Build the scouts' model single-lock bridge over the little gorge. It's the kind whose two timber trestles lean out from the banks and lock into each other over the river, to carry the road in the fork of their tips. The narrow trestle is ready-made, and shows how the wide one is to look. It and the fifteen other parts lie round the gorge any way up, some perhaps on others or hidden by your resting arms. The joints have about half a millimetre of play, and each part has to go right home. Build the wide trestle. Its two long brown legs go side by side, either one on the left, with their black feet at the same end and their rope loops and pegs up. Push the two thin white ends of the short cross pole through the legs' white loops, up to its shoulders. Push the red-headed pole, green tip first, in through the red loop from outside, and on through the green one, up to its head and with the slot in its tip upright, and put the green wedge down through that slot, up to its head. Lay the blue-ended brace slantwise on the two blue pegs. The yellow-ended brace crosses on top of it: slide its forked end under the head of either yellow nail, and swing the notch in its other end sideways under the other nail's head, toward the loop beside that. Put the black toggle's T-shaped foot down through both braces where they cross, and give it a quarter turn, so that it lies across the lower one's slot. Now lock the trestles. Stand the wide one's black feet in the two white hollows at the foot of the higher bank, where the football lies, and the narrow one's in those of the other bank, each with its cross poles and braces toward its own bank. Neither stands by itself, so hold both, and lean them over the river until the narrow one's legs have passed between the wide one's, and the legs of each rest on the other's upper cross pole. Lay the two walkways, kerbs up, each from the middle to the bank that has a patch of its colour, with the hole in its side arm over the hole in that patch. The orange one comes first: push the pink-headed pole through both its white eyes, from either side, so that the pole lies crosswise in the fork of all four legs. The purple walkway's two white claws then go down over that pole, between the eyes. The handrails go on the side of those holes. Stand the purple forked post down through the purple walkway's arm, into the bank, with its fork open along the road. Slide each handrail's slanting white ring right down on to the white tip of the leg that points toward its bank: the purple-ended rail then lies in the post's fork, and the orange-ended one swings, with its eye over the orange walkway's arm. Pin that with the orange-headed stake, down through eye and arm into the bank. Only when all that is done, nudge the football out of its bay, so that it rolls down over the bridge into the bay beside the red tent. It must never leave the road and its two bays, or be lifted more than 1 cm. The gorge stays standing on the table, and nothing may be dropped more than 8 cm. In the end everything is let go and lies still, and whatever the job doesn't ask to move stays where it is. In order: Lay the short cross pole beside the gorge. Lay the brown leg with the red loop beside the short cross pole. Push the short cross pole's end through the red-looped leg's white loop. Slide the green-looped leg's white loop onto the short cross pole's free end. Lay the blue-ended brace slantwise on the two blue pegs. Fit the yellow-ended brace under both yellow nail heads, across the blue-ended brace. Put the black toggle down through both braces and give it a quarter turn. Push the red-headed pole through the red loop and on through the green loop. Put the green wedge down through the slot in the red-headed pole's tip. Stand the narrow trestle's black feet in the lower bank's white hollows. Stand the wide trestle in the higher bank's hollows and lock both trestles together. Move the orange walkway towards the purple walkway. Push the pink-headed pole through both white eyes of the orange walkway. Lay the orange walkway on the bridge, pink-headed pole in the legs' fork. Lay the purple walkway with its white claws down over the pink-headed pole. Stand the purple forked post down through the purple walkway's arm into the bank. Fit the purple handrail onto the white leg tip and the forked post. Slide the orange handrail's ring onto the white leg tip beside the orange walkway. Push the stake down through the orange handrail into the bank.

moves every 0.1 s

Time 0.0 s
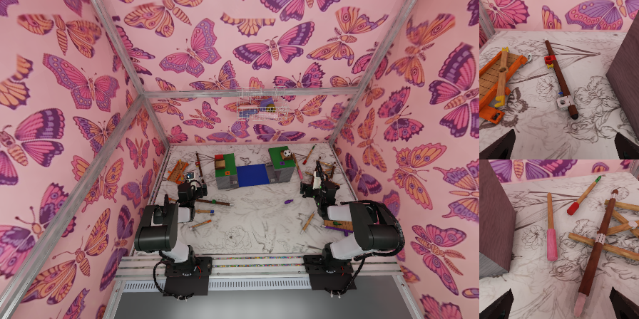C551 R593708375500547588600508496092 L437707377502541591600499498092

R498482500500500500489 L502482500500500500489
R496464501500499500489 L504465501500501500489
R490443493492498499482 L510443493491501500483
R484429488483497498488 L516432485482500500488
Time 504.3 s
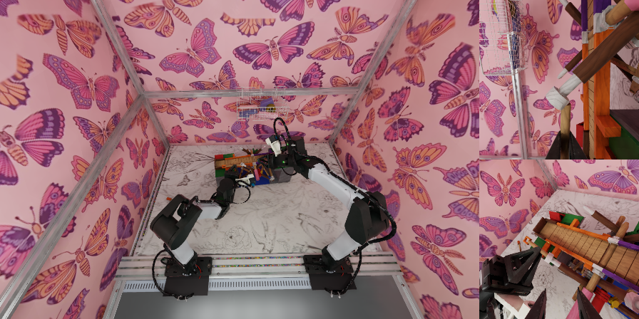C551 R520661380421545541560548564029 L490676383518506598497600494007

L506503501
L506504501
L505503501
L504502500
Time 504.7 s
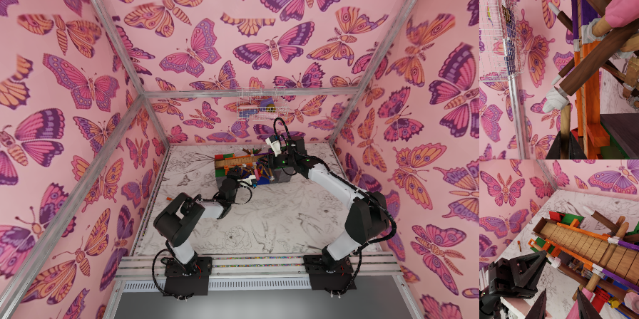C551 R520661380421545541560548564029 L492679384520508598496600493007

L503501500501498498493
L502502500502498498493
L501501500
L501501499
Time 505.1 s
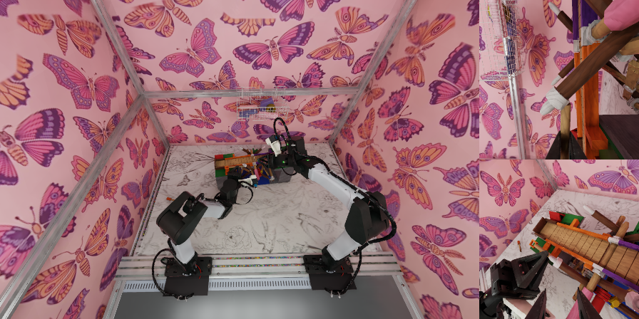C551 R520661380421545541560548564029 L493679384518507598497600494007

L501502498
L501502498
L501502499
L501502499
L501502499
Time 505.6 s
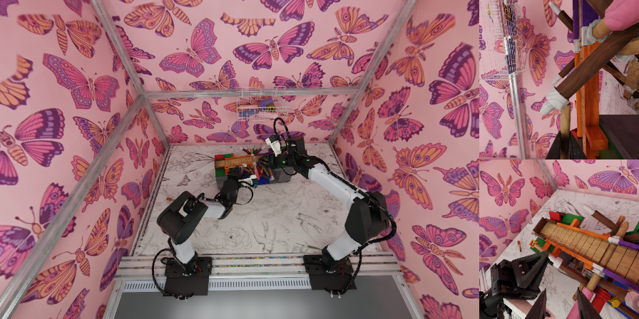C551 R520661380421545541560548564029 L493679384517506598497600494007

L501502498
L501501498
L501502498
L501501499
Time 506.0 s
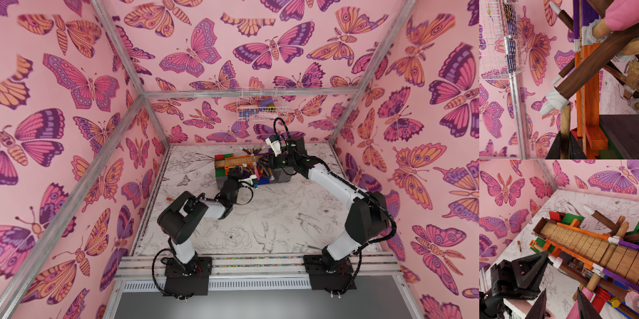C551 R520661380421545541560548564029 L493679384517506598497600495007

L501502499
L501501499
L501497499500501499514
L501493498501501498514
L499497493500501499511
L493502489499500500500
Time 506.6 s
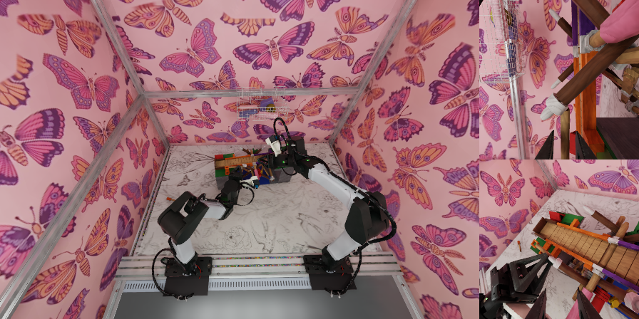C551 R520661380421545541560548564029 L494680383519507598497600494019

L490500485
L490494484
L490493485
L490487490502496498500
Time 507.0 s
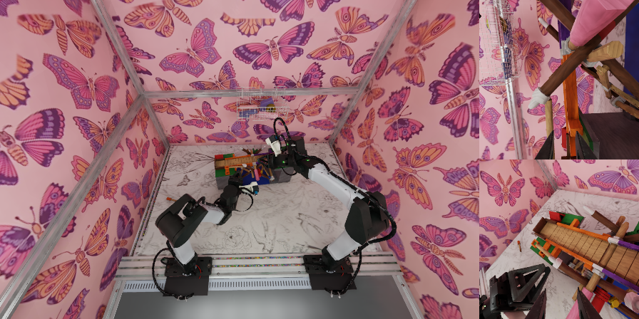C551 R520661380421545541560548564029 L495683377522509597495600492019

L489484492502496497500
L488485493502495497500
L488488492502495498500
L489489492502496498500
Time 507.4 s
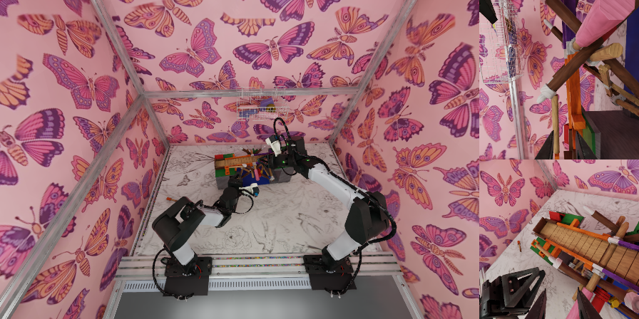C551 R520661380421545541560548564029 L494682374522509597495600492019

L489490494501496498500
L488487498502496498500
L489486500502495497500
L490489501502496498500
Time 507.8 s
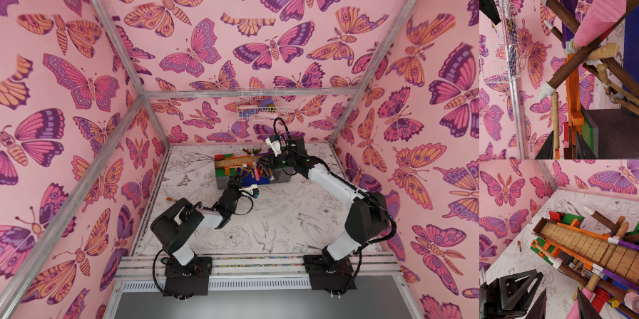C551 R520661380421545541560548564029 L494682373522509597495600492019

L490490501502496498500
L490490501502496498500
L491491501502496498500
L493494501501497499500
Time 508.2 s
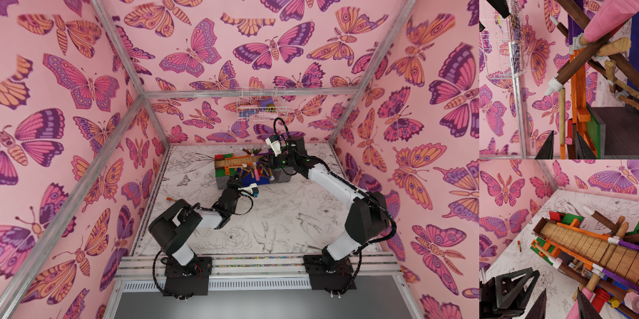C551 R520661380421545541560548564029 L493679373520507598497600494019

L496498501
L498500500
hold
hold
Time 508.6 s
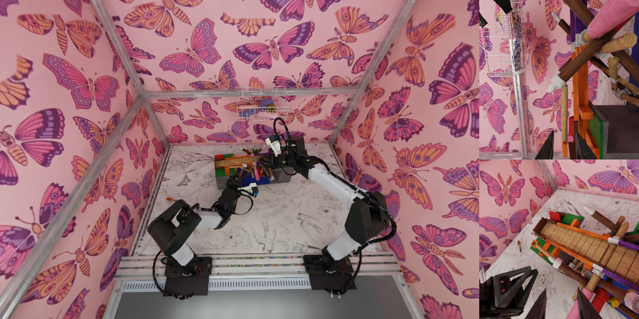C551 R520661380421545541560548564029 L492679373519506598497600494019

hold
L493484506499499497500
L487468513499497494500
L477457521496494488505
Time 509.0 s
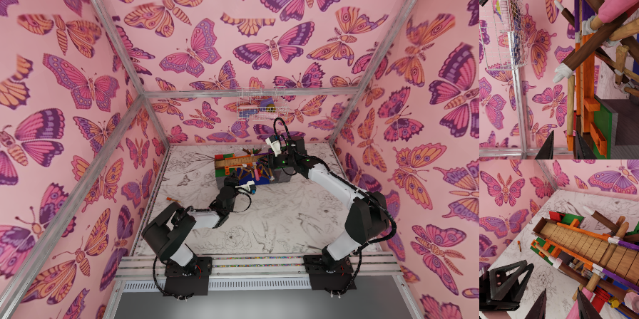C551 R520661380421545541560548564029 L488674375515507599501600493020

L475454526492493484505
L466473529483491479505
L458494529476489476500
L452519527470486472500
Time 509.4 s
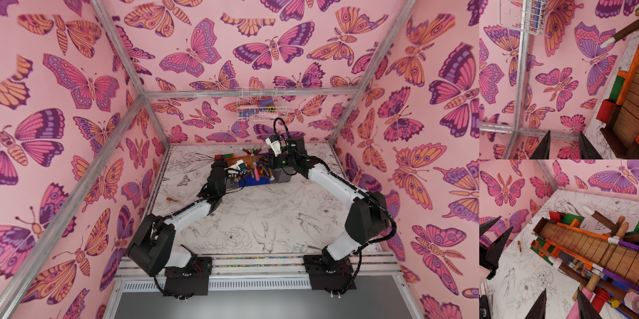C551 R520661380421545541560548564029 L473660385502514599526596486026

L450536523467484470500
L451542515468482468505
L451543510470480466505
L453545505472477465505
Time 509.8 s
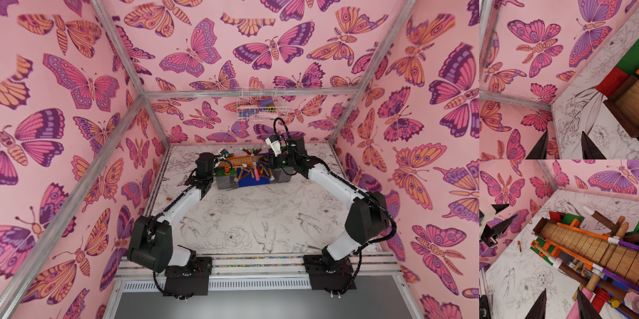C551 R520661380421545541560548564029 L454667390489540591558577474031

L453544501474475465500
L455543495477473466500
L456541492478471466500
L458541487480469467500
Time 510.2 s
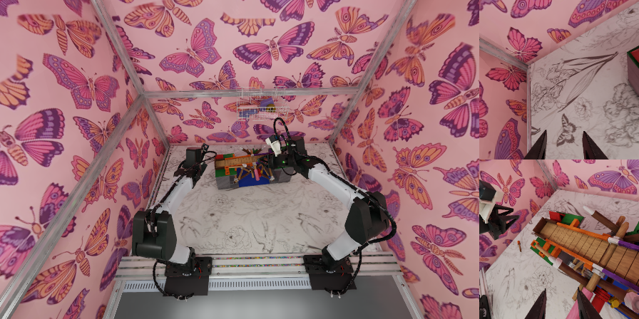C551 R520661380421545541560548564029 L437677389479562575586548484032

L459539486481468468500
L461539481482466469500
L463538479482465470500
L466537476483464471500
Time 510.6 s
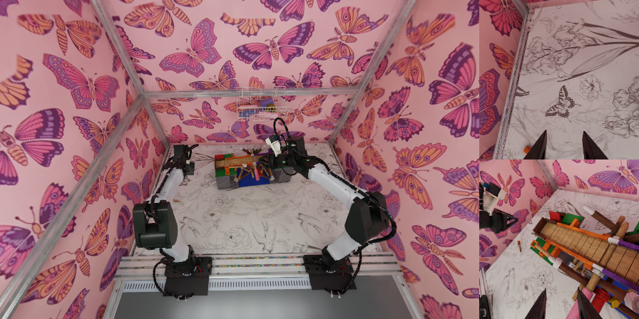C551 R520661380421545541560548564029 L422686384476579557597519514032

L468537474484463472500
L470537471484462473500
L472536470484462474500
L474535468484461475500
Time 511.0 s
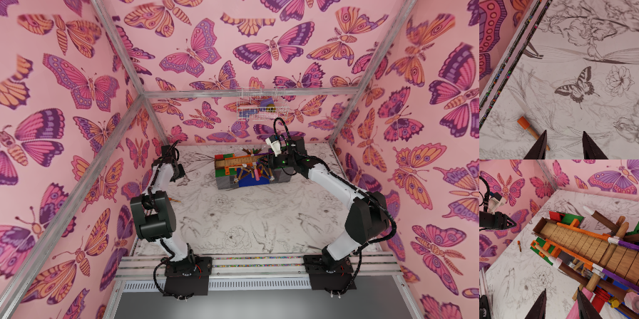C551 R520661380421545541560548564029 L410695377479590537586499551032

L476534467484460475500
L480534465483460476500
L483534465483461477500
L489533467484465480500
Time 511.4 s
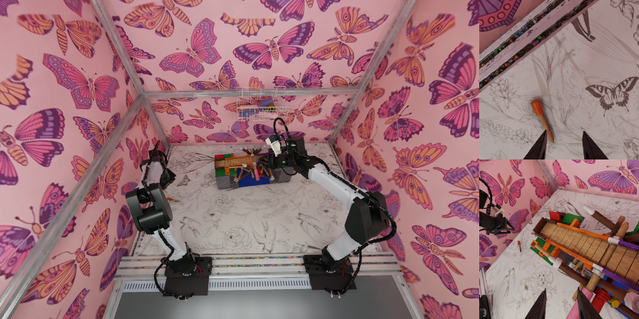C551 R520661380421545541560548564029 L400703369487597519557492582032

L494531469485469482500
L498528474487475485500
L500526478488480487500
L503519484490488490500
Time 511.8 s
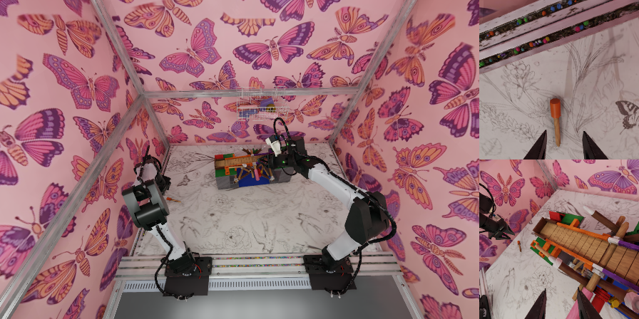C551 R520661380421545541560548564029 L396710363494600508532494595032

L506513489492494492500
L507508492494498494500
L507506494494500495500
L507506493494501495500
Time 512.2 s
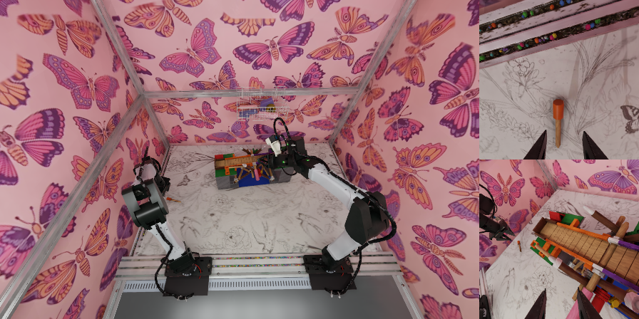C551 R520661380421545541560548564029 L396711362496600507528494596032

L506506493494501495500
L506507493495501496500
L505506494496501497500
L503503496497501498500
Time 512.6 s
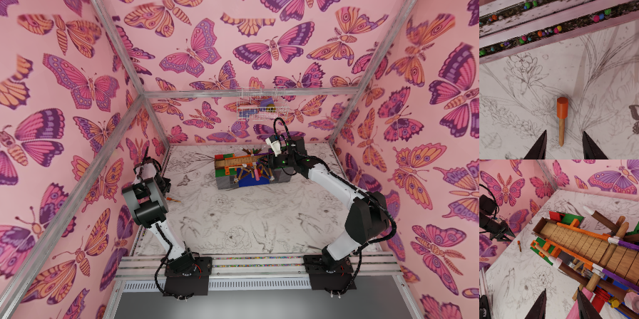C551 R520661380421545541560548564029 L397712361499600503527498596032

L501501498
hold
hold
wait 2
L500507499
